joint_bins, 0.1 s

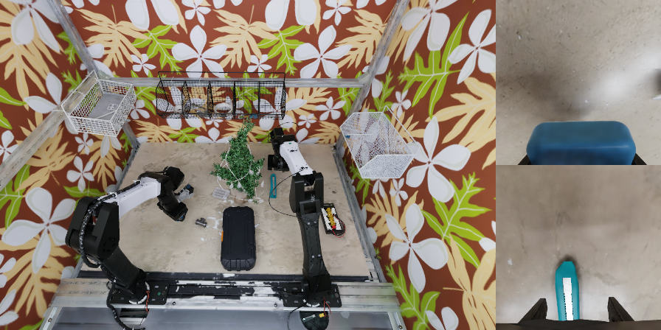R joints 10 140 131 -69 3 14, 518 -217 66, 21 -1 -98, -7 -100 -1, 51. L joints -15 97 64 -56 0 18, 283 223 49, 1 -1 -100, -58 -82 0, 56. Camera -141 -85 890, 64 1 -77, 1 -100 0

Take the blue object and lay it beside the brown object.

128 128 128 128 128 128 142 128 128 128 128 128 128 44
